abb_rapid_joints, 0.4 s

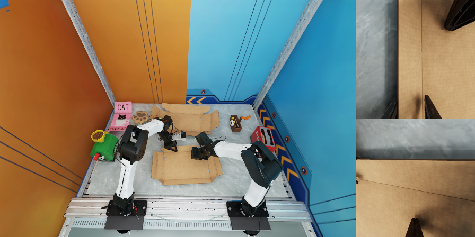R joints 36 103 54 -16 -15 39, 283 -44 16, 18 44 -88, 6 -90 -44, 0. L joints -23 126 89 -54 33 60, 338 64 19, -22 -49 -84, -96 -6 29, 30. Camera -123 40 882, 64 1 -77, 1 -100 0
T_ROB_R: MoveAbsJ [36.2,103.1,53.7,-16.2,-14.7,38.8], vmax, fine, tool0;
T_ROB_R: g_MoveTo 0.0;
T_ROB_L: MoveAbsJ [-22.8,126.2,89.4,-54.2,32.9,59.8], vmax, fine, tool0;
T_ROB_L: g_MoveTo 29.8;

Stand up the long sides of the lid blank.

T_ROB_R: MoveAbsJ [36.1,103.6,52.7,-16.7,-14.7,38.6], vmax, fine, tool0;
T_ROB_L: MoveAbsJ [-23.5,124.5,87.8,-54.3,33.0,58.6], vmax, fine, tool0;
T_ROB_L: g_MoveTo 0.0;
